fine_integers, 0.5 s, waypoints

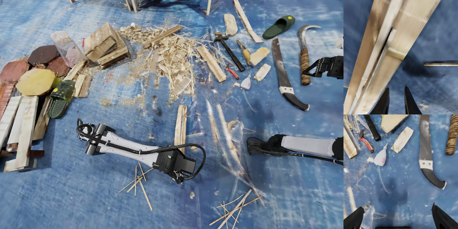R 273 -538 303, 45 1 -89, -2 -100 -2, 92. L -83 26 57, 7 -1 -100, -47 88 -4, 18. Camera -82 -2 722, 32 7 -94, 8 -100 -4
27277,-53839,30271,-30374,457,-7245,9180,-8328,2644,5749,-7434,29839,-402,1845

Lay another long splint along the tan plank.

27285,-53839,30290,-30371,459,-7258,9180,-10858,5304,7749,-14116,27594,-576,2306
